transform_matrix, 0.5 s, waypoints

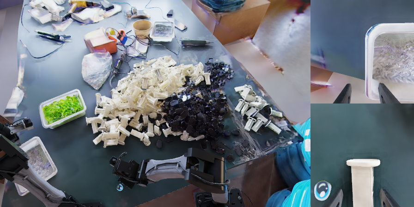R 146 97 26, 28 39 -88, 83 -56 1, 57. L 322 620 107, 3 2 -100, -81 -58 -4, 42. Camera -96 -35 944, 57 -3 -82, -8 -100 -2
right matrix: 0.492 0.825 0.278 0.146 0.725 -0.565 0.394 0.097 0.482 0.008 -0.876 0.026; gripper: 0.057
left matrix: 0.581 -0.814 0.030 0.322 -0.814 -0.580 0.024 0.620 -0.002 -0.038 -0.999 0.107; gripper: 0.042

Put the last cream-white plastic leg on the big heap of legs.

right matrix: 0.490 0.827 0.274 0.153 0.725 -0.562 0.399 0.105 0.483 0.003 -0.875 0.008; gripper: 0.054
left matrix: 0.581 -0.813 0.037 0.322 -0.814 -0.581 0.024 0.620 0.002 -0.044 -0.999 0.106
